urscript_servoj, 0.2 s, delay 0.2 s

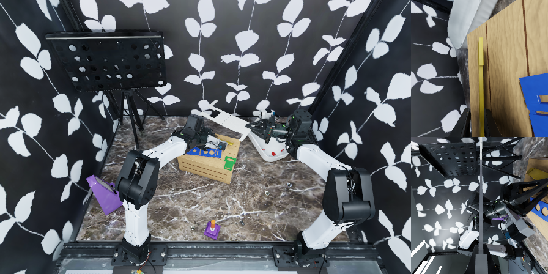R joints 4 97 66 28 -75 90, 401 -111 297, 20 98 -1, -6 0 -100, 4. L joints -27 112 82 -9 21 87, 460 15 146, 49 -63 -59, -61 23 -76, 15. Camera -120 63 871, 63 0 -78, 1 -100 1
servoj([0.0662, 1.6860, 1.1581, 0.4939, -1.3003, 1.5751]) # right
rq_move(244) # right
servoj([-0.4629, 1.9496, 1.4346, -0.1655, 0.3594, 1.5213]) # left
rq_move(213) # left

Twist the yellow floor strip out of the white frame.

servoj([0.0691, 1.6752, 1.1530, 0.5037, -1.3206, 1.5645]) # right
rq_move(255) # right
servoj([-0.4630, 1.9690, 1.4361, -0.1847, 0.3454, 1.5122]) # left
rq_move(212) # left
